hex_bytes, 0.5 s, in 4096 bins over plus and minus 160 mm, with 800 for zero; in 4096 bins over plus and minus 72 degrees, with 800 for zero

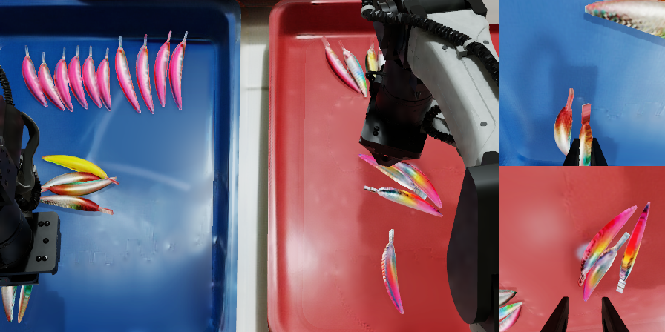R 166 813 450, 1 100 -1, -30 0 -96, 30. L -242 828 296, -1 100 -3, 100 1 7, 11. Camera 859, 0 89 46, 100 0 0

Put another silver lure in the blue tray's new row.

8087FF800800800800AC2805800809800800800F1C
